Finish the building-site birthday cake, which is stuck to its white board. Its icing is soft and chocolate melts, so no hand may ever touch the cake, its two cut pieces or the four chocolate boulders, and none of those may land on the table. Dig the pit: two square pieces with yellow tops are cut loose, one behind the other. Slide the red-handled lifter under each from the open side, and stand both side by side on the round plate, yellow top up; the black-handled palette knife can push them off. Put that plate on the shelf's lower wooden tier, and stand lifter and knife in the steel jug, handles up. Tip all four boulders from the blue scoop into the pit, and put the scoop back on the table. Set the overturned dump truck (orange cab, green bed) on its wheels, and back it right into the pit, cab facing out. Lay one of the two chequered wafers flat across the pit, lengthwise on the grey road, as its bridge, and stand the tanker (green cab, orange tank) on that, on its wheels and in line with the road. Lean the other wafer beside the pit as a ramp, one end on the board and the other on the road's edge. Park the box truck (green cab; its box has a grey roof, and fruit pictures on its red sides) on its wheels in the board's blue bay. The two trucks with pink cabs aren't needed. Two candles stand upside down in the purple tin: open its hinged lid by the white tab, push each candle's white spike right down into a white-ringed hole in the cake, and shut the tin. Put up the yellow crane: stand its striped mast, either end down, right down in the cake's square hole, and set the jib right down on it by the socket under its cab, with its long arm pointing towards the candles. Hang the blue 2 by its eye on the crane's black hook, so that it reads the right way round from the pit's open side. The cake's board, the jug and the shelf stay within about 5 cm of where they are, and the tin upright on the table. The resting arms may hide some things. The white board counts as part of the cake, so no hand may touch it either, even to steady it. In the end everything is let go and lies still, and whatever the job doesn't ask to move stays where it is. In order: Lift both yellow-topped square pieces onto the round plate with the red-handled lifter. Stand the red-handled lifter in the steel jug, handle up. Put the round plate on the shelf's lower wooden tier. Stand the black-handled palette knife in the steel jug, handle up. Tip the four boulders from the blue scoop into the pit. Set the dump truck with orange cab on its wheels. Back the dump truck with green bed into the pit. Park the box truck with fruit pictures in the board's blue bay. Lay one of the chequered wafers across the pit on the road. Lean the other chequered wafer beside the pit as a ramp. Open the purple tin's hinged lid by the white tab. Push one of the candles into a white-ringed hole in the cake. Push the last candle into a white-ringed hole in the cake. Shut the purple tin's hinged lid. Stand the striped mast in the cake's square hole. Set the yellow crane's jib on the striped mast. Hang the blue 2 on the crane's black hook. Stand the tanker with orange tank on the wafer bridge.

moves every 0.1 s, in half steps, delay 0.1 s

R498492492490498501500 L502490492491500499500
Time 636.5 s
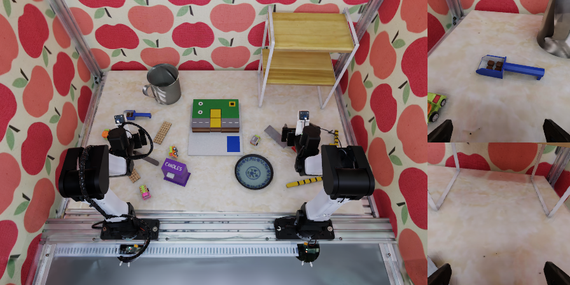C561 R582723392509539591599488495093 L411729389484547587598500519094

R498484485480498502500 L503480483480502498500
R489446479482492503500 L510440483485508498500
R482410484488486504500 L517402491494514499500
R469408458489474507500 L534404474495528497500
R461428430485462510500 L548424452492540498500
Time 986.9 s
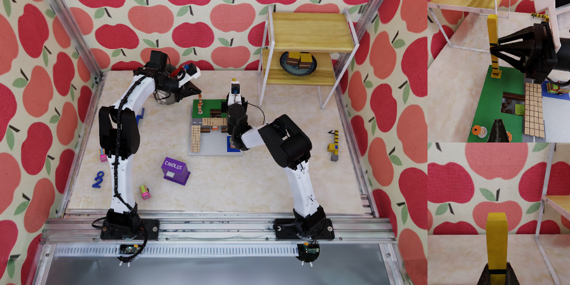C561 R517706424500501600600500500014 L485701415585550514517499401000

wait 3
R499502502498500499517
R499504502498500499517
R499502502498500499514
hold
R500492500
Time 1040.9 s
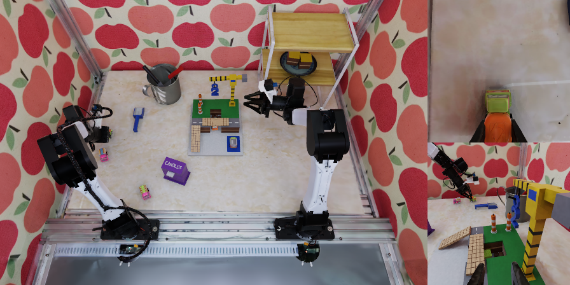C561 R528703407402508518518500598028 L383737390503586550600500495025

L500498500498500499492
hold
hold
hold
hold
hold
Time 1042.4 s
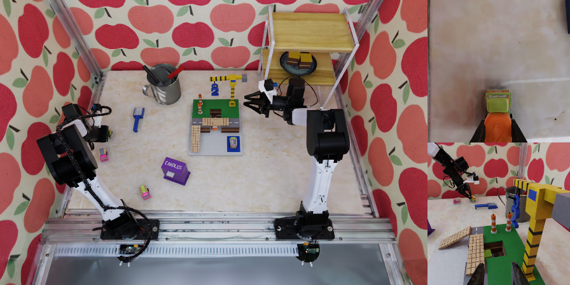C561 R528703407402508518518500598028 L384736389504588547600498494025

L575424503503530499490
L587432506505536499490
L594444507504538498490
L595452506502538497490
L595452506504538498490
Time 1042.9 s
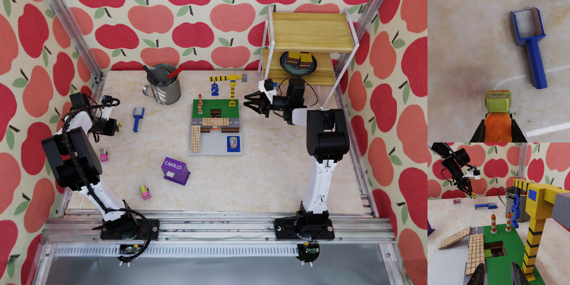C561 R528703407402508518518500598028 L397727392512589545597498477025

L595448506505538496490
L595446506507538497490
L595446506508540495490
L593446505505540496490
L593444500505540496490
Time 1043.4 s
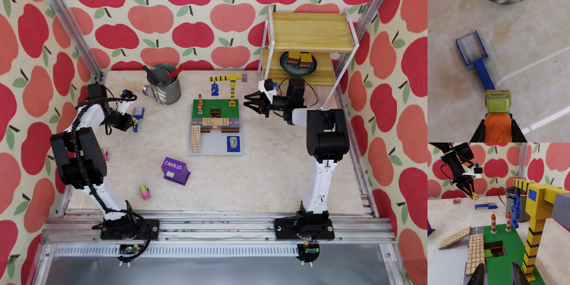C561 R528703407402508518518500598028 L415721394523589540589497455025

L594446496505538496490
L593452489501538494490
L592454479501538494490
L591448478501538494490
L592450471500538496490
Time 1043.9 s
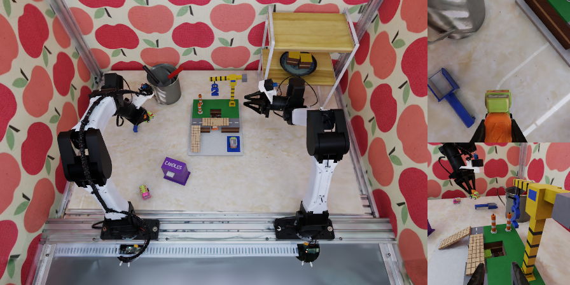C561 R528703407402508518518500598028 L432714396532588535577498436025

L567458475499528495490
L567460475500528496490
L568460473500528496490
L581456474500534496490
L567462478501528494490
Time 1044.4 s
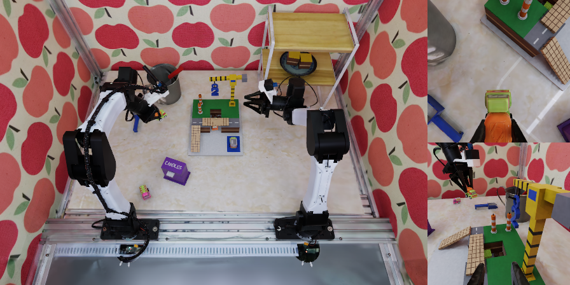C561 R528703407402508518518500598028 L446707394537588529564499423025

L569474483501528494490
L572488485499530495490
L573490491500532496490
L584500497500536496490
L583512499499536495490
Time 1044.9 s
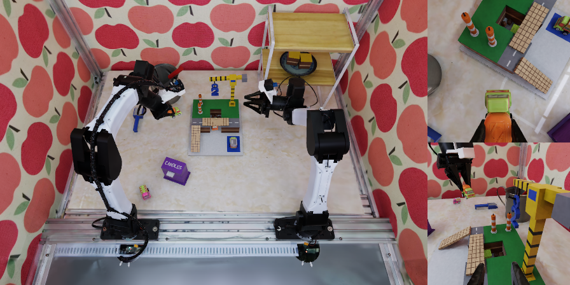C561 R528703407402508518518500598028 L460702393542587525548501413025

L566516500499530495490
L569524497496532495490
L572524497496534495490
L563516496499530495490
L570520493496532495490
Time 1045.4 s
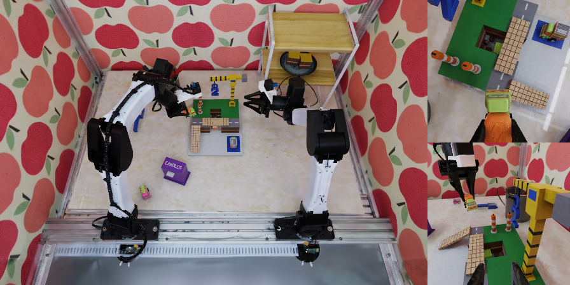C561 R528703407402508518518500598028 L474707396546587516531501405025

L570522493496532495490
L560516497496528495490
L559520491494528494490
L551518489493526496490
L549514492494524494490
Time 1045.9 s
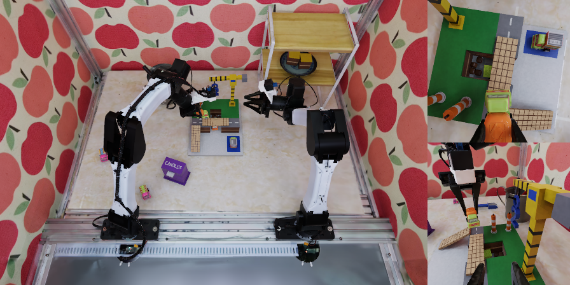C561 R528703407402508518518500598028 L486712398547588509516501401025

L545514487493522496490
L529510483493516496490
L524504484493514496490
L522502487494512494490
L524502491494512494490
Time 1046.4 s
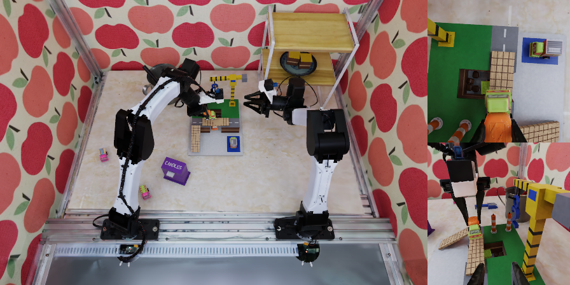C561 R528703407402508518518500598028 L492714399547588504507502400025

L524508487494512494490
L524508487494512494490
L523506486494510494490
L522504490494510494490
L517502487494508494490
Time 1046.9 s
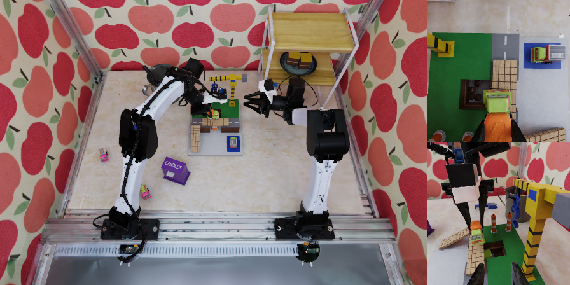C561 R528703407402508518518500598028 L495715400548588503503502400025

L513500487494508494490
L509500482493506496490
L508500484493506496490
L508500484493506496490
L508500484493506496490
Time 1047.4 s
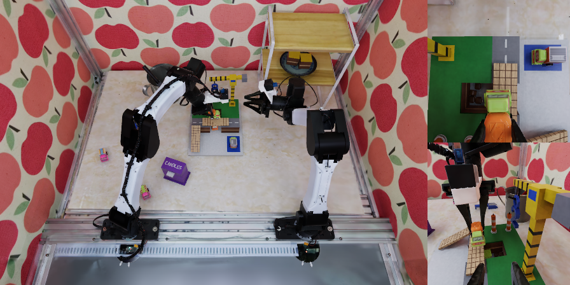C561 R528703407402508518518500598028 L497715401548588503501502400025

L507502485493504496490
L504502489495502497490
L503500495
hold
hold
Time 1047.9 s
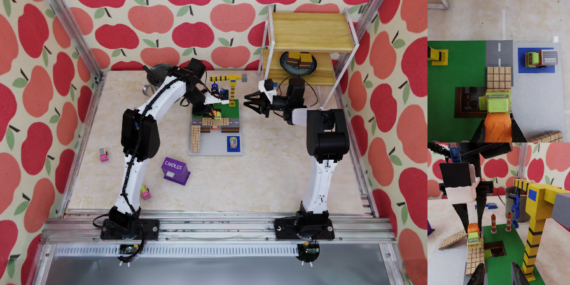C561 R528703407402508518518500598028 L498715399550587499499500400025

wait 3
L498512503501500498490
L497520505502500497490
L496528507
L496526507505498496490
L497516512506498494490
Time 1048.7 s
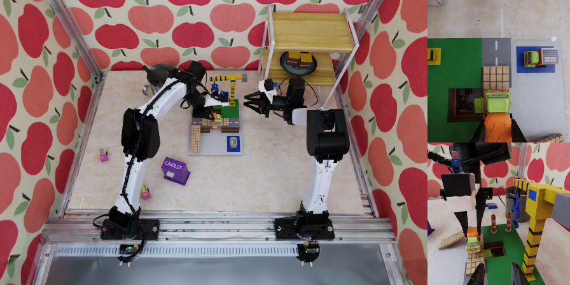C561 R528703407402508518518500598028 L498719398550586498499498400025

L497512510505498496490
L498502511507498497490
L496506507
L493504503
L491504504
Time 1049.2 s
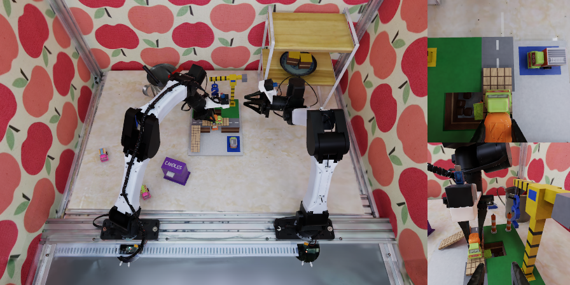C561 R528703407402508518518500598028 L499722398553585498498499400025

L486504503
L485504502
L485504502502496504490
L485504502502496504490
L485504502501496505490
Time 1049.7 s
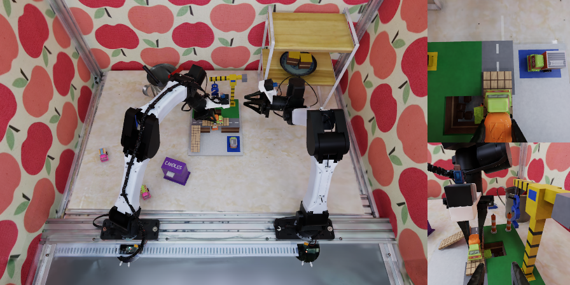C561 R528703407402508518518500598028 L500722399554584498498499400025

L485504502501496505490
L485504502500496507490
L485504502500496507490
L487504502499498506490
L489504503
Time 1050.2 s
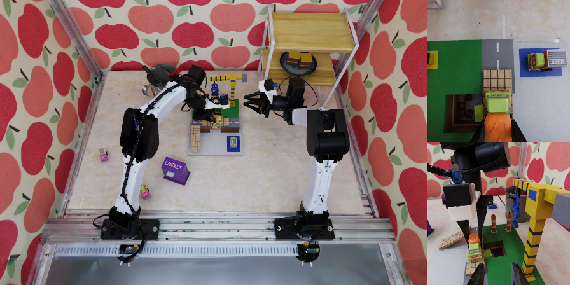C561 R528703407402508518518500598028 L499722398554584500498501400025

L492504502
L495502501
hold
hold
hold
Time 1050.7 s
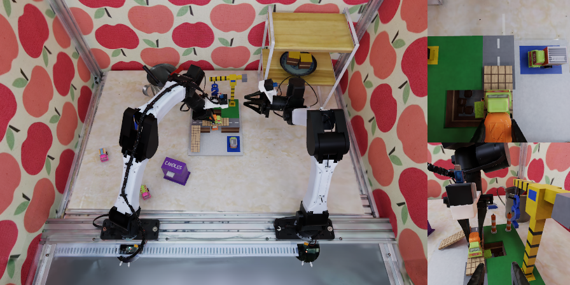C561 R528703407402508518518500598028 L498722399553585499499500400025

hold
hold
hold
L504502500
L506502501
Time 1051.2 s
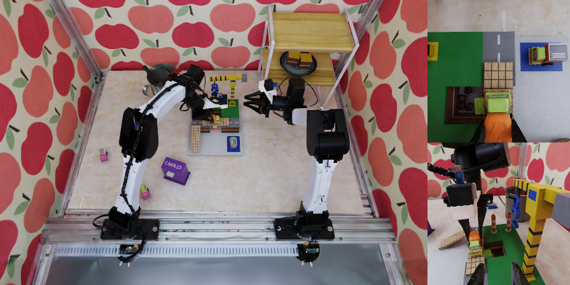C561 R528703407402508518518500598028 L497722399551586500500500400025

L506502501
L506502501
L506502501
L506502501
L506502501
L506498501
L507492500500502496490
L506492501
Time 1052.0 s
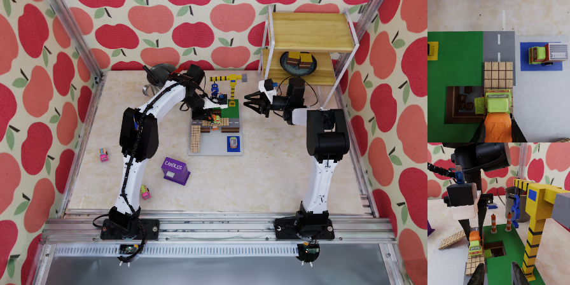C561 R528703407402508518518500598028 L497722399551586500500500400025

L504494500
L504494500
L504492500
L504494500
L504494500
L504494500
L504494500
L504494500
L504494500
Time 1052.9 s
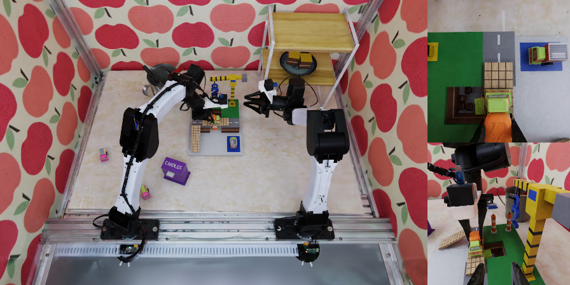C561 R528703407402508518518500598028 L497722399551586499499500400025

L504494500
L504494500
L504494500
L503494499
L502496501
L502496501
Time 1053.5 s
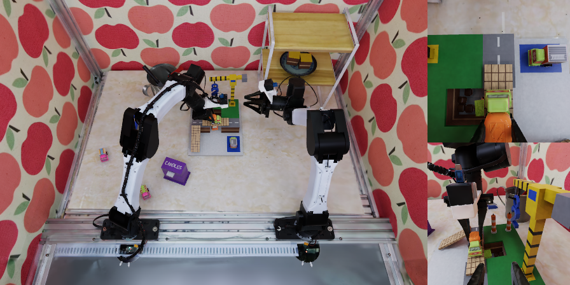C561 R528703407402508518518500598028 L497722399552585499499500400025

hold
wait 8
R511502490496508495500 L498500499500500500519
R520504482492518493500 L498500499500500500519
R531500468489526491500 L492480490497500501514
R543492463490530489500 L483460485493502503500
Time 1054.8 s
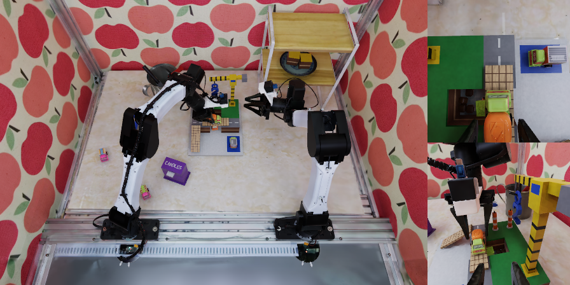C561 R529704404403511521521503598028 L498721399552585499499500400042

R551488463493532489500 L479434492498500499500
R551490463491532488500 L477420500503498495500
R548498459489532487500 L458426489507490492500
R548502459489532487500 L444420476512482488500
R535506472490524489500 L454426475514484488500
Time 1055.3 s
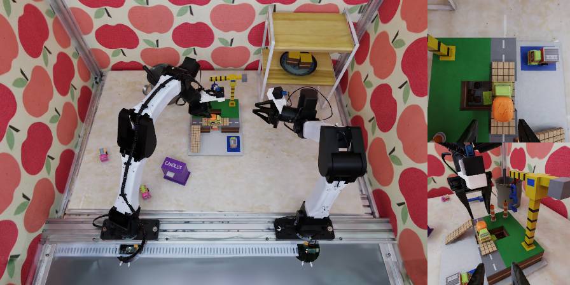C561 R537700395409518537539506592028 L493714399554584501502500400043

R531508479491520492500 L455426473517482484500
R527510482491518492500 L455446470514482485500
R531512472489520491500 L440466452508478486500
R528506477492516493500 L451470466509480489500
R528504477492516493500 L451462468512480488500
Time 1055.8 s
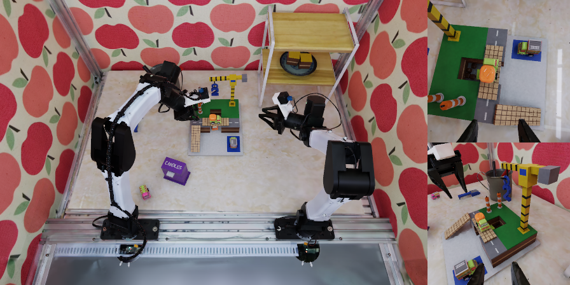C561 R542700389415524547550508586028 L481705391558581511514503401043

R528508477492518493500 L451460466513480487500
R529512471489520491500 L437466453510478487500
R526508476492516493500 L448468462509480489500
R528506477492516493500 L450468463510482487500
R529510475491516492500 L450474458507480488500
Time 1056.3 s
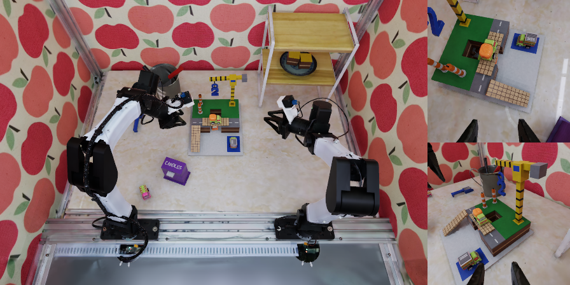C561 R547698385421528554558508581028 L470700383560577523528507404043

R530512469488518493500 L438482444503478488500
R526510476492516493500 L452480455504482489500
R530510469491518492500 L449476460508476486500
R535512465487522490500 L444478461509470485500
R533510469488520493500 L450484467508472486500
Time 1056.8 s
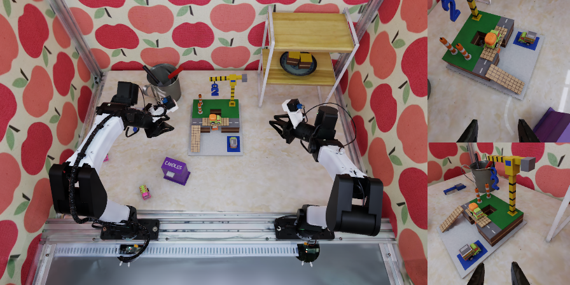C561 R551697379428533561566508574028 L458696375561572533542507409043

R536506463489522491500 L454480472511468486500
R541512459486524492500 L455482478513464482500
R546512451484528488500 L445490471512456479500
R547506449484528488500 L440484471513454478500
R547508449484528488500 L444482473513454478500
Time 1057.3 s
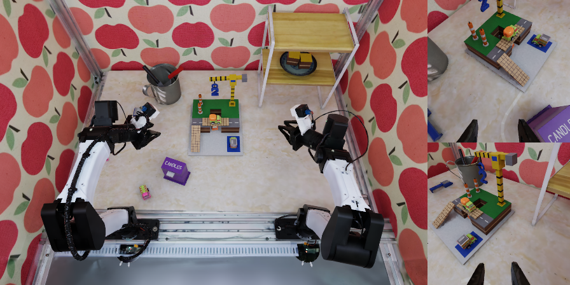C561 R559693372440538570577505563028 L447694368557564552563506423043

R546512451483528490500 L447484475513456478500
R533516464485520493500 L465492484509468485500
R529512471488518493500 L471496487508474486500
R526510476490516494500 L471496490507476488500
R525504478492514493500 L468502488507476488500
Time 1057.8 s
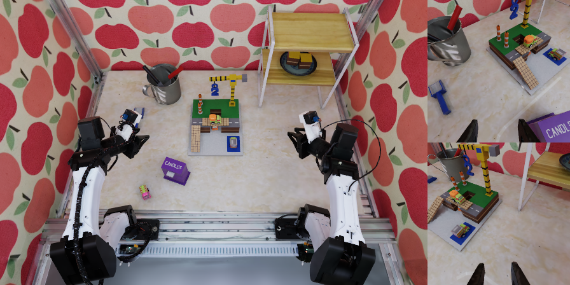C561 R565692364452544576586504551028 L438691363548554569581503441043

R523498481494512494500 L474498489506478490500
R518498490496508495500 L485498493506486494500
R515494495498508496500 L486500496505488496500
R515488498501506494500 L483502497507488497500
R517482499503506495500 L480502498507488497500
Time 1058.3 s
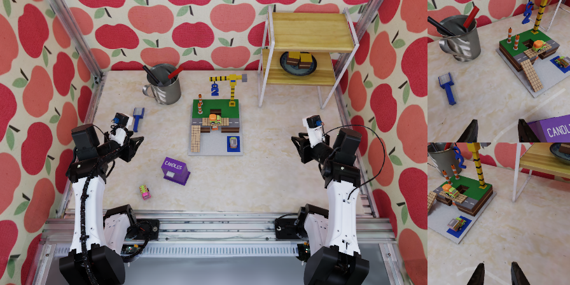C561 R568693360458548577589504546028 L434690360543551575587500450043

R517480499506508494500 L481500496508488498500
R516478500506508494500 L483498497508488498500
R512480500505504496500 L487500499507492500500
R510486503 L492502502506494501500
R509486505 L495504504
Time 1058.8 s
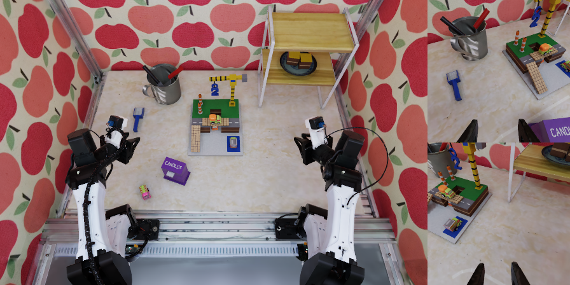C561 R570691359462547580591501542028 L431689359539548579590499456043

R506486506 L496504502
R505486508 L495506504
R503486507 L495506504
R501488505 L496504502
R501492503 L496500502
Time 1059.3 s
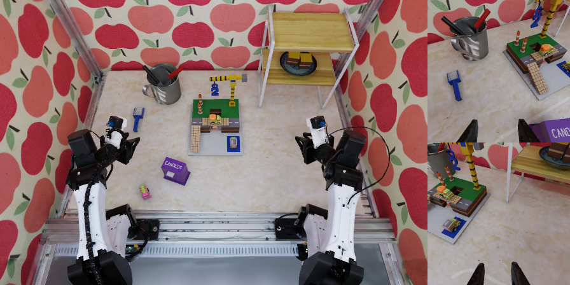C561 R571690359463547580591501542028 L431690359539547579590499456043

R501496503 L496498502
L496500502
L497504501
L497504501
L498504499
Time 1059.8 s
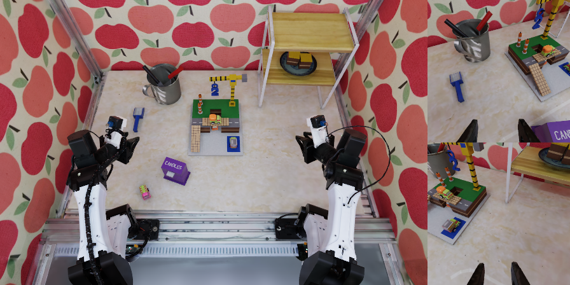C561 R571690359463547580591500542028 L430690360538546580590501457043

hold
hold
hold
hold
hold
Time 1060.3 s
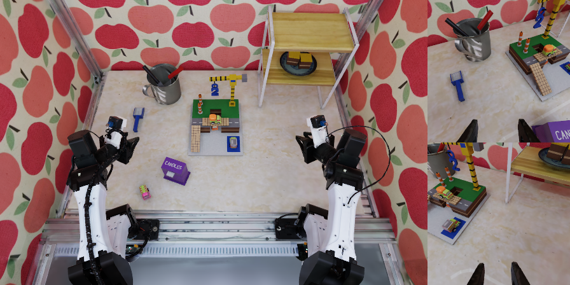C561 R571690359463547580591500542028 L430690360537547580591501458043

hold
hold
hold
hold
hold
